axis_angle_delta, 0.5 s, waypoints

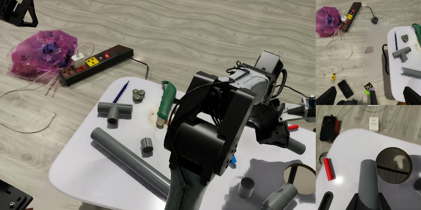R 417 -344 74, 25 -53 -81, -91 -41 -1, 27. L 276 273 307, 50 -1 -87, 0 -100 2, 95. Camera -207 -337 817, 59 31 -75, 47 -88 0

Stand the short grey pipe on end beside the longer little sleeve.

right position: -6.2 4.8 3.1; rotation: 0.87 0.32 -0.37 26.9; gripper: 0.0
